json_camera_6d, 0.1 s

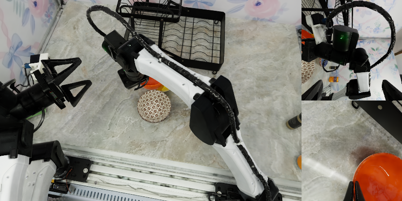R -48 -77 745, 1 14 99, 89 -46 5, 3. L -176 -66 514, 81 -52 26, 2 -43 -90, 93. Camera 718, 0 -42 -91
{"right": {"position": [-0.048, -0.077, 0.745], "rotation": [-0.462, -0.877, 0.133, 0.887, -0.459, 0.054], "gripper": 0.003}, "left": {"position": [-0.176, -0.066, 0.514], "rotation": [-0.586, -0.737, 0.336, 0.017, -0.426, -0.904], "gripper": 0.093}}

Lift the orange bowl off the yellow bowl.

{"right": {"position": [-0.072, -0.092, 0.707], "rotation": [-0.439, -0.896, 0.064, 0.897, -0.432, 0.092], "gripper": 0.000}, "left": {"position": [-0.176, -0.066, 0.513], "rotation": [-0.586, -0.737, 0.336, 0.017, -0.426, -0.905], "gripper": 0.093}}
